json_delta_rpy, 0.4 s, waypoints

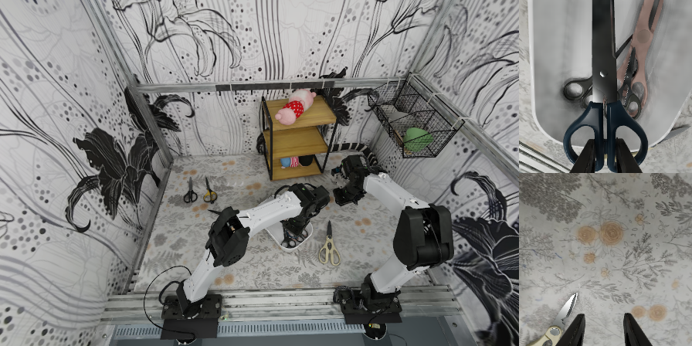R 349 -282 117, 25 -1 -97, 26 -96 8, 37. L 230 -72 112, 9 -1 -100, 76 -65 8, 16. Camera -128 55 874, 65 0 -76, -2 -100 -3

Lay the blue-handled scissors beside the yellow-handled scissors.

{"right": {"position": {"x": -0.2, "y": 0.0, "z": -0.2}, "grip": 0.40}, "left": {"position": {"x": 99.7, "y": 110.8, "z": 0.0}, "rotation": {"roll": 2.1, "pitch": 1.9, "yaw": 0.0}, "grip": 0.00}}
